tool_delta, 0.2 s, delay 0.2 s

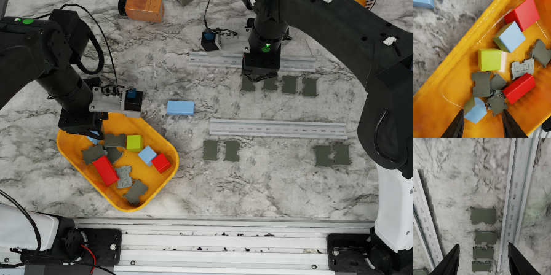R 67 634 358, -11 99 2, 9 -1 100, 54. L -245 633 231, 13 97 -18, 1 -19 -98, 43. Camera 712, -5 95 30, 100 5 0

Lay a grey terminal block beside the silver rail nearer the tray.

R500500500500500500499 L501499533505506498501
